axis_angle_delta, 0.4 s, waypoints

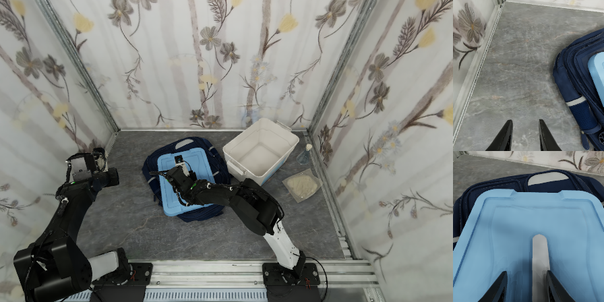R 369 128 91, 76 30 -57, 34 -94 -3, 43. L 327 401 162, 68 13 -72, 19 -98 1, 30. Camera -134 -64 880, 63 -1 -77, 0 -100 1

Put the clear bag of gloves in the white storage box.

right position: -0.5 -0.1 4.3; rotation: -0.52 0.80 0.29 1.8; gripper: 4.4
left position: 0.0 0.0 0.0; gripper: 3.0
